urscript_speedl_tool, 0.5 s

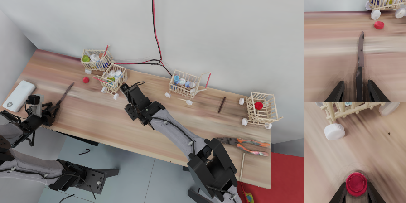R -88 734 269, -36 83 43, 77 0 64, 33. L -460 732 264, 28 49 82, 95 -2 -31, 39. Camera 751, 0 93 36, 100 0 0

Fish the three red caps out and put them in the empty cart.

speedl(in_tool([0.025, 0.023, -0.103, 0.00, -0.04, 0.00]), a=5) # right
rq_move(255) # right
speedl(in_tool([0.000, 0.000, 0.000, 0.00, 0.00, 0.00]), a=5) # left
rq_move(145) # left
